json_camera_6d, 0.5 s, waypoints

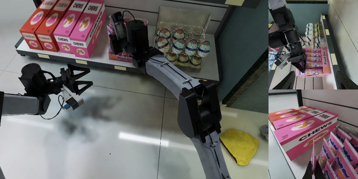R -93 -223 756, -61 -48 63, 78 -50 38, 7. L -176 -45 695, 94 -25 25, -7 57 82, 76. Camera 641, 4 -56 -83
{"right": {"position": [-0.093, -0.223, 0.756], "rotation": [-0.135, -0.717, -0.684, 0.777, -0.505, 0.376], "gripper": 0.007}, "left": {"position": [-0.176, -0.045, 0.695], "rotation": [0.346, 0.783, -0.517, -0.067, 0.570, 0.819], "gripper": 0.076}}

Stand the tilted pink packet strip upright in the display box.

{"right": {"position": [-0.090, -0.219, 0.767], "rotation": [-0.133, -0.717, -0.684, 0.782, -0.500, 0.372], "gripper": 0.006}, "left": {"position": [-0.176, -0.045, 0.695], "rotation": [0.346, 0.783, -0.517, -0.067, 0.570, 0.819], "gripper": 0.076}}
